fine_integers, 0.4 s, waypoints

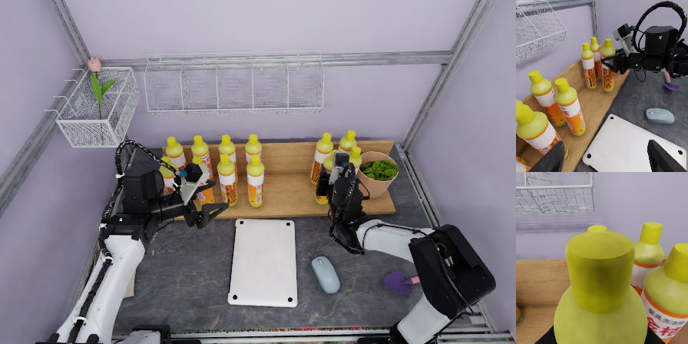R 464 -171 205, 99 -1 -13, -2 -100 -3, 46. L 304 151 298, 46 -85 -28, -88 -47 -1, 75. Camera -118 55 898, 64 -1 -77, -1 -100 0
46404,-17140,20534,-23554,469,-20676,4561,30381,15131,29793,18120,-10985,13698,7548

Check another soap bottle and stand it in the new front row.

48235,-16792,19608,-23268,-243,-21209,96,30261,15211,29295,18273,-10813,13485,7562
